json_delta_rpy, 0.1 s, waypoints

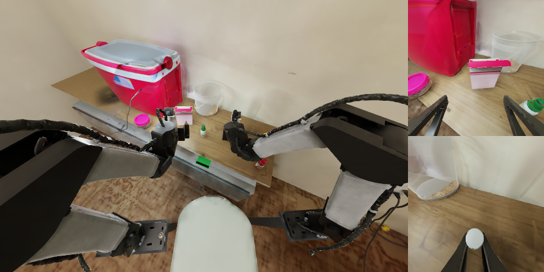R 430 -87 38, 91 -11 -41, -12 -99 1, 22. L 405 195 109, 96 -4 -27, -5 -100 -2, 93. Camera 38 92 511, 58 -5 -81, -5 -100 3

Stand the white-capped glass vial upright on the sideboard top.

{"right": {"position": {"x": -1.0, "y": -0.9, "z": -10.9}, "rotation": {"roll": 0.1, "pitch": -0.8, "yaw": -1.0}, "grip": 0.17}, "left": {"position": {"x": 0.3, "y": -0.4, "z": -0.2}, "rotation": {"roll": 0.1, "pitch": -0.5, "yaw": 0.3}}}
